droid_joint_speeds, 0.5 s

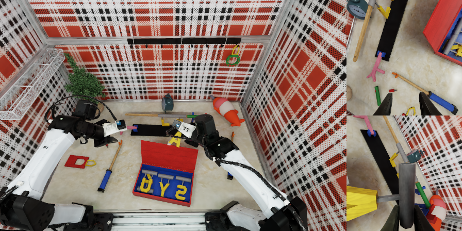R joints 28 68 59 -24 2 -43, 333 -132 253, 75 35 -55, 65 -47 60, 19. L joints -10 79 81 -66 17 64, 299 200 240, 37 -37 -85, -92 -26 -28, 38. Camera -124 -61 882, 65 -1 -76, -1 -100 0

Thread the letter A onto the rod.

[0.21, 0.20, 0.03, 0.35, 0.12, -0.35, 0.84, 0.48, 0.20, 0.42, -0.16, 0.42, 0.05, 0.56]
